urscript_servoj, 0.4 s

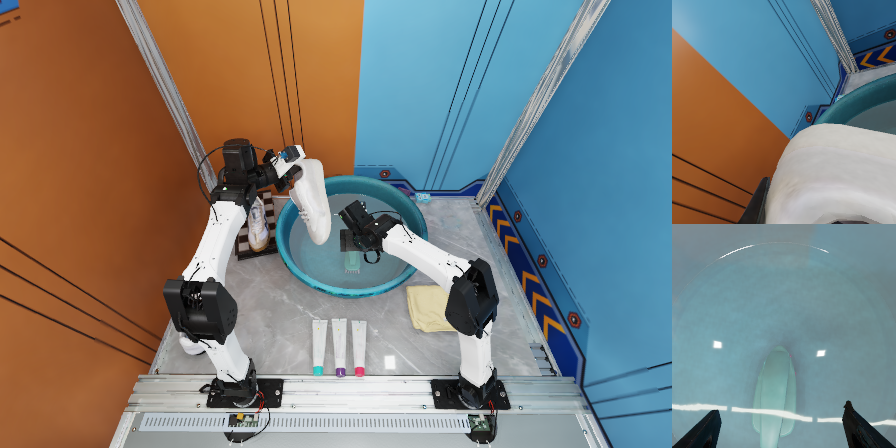R joints 42 115 105 -50 18 33, 408 -9 151, 54 8 -84, 7 -100 -4, 85. L joints -3 100 106 -16 46 45, 494 157 401, 64 -75 -16, -68 -45 -58, 17. Camera -124 57 882, 64 1 -77, 1 -100 0
servoj([0.7284, 2.0122, 1.8361, -0.8688, 0.3090, 0.5841]) # right
rq_move(30) # right
servoj([-0.0555, 1.7415, 1.8438, -0.2849, 0.8024, 0.7887]) # left
rq_move(210) # left

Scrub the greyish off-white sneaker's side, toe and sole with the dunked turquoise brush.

servoj([0.7530, 2.1234, 1.9347, -0.9394, 0.3408, 0.6534]) # right
rq_move(32) # right
servoj([-0.0257, 1.7117, 1.7577, -0.3091, 0.8711, 0.7913]) # left
rq_move(255) # left
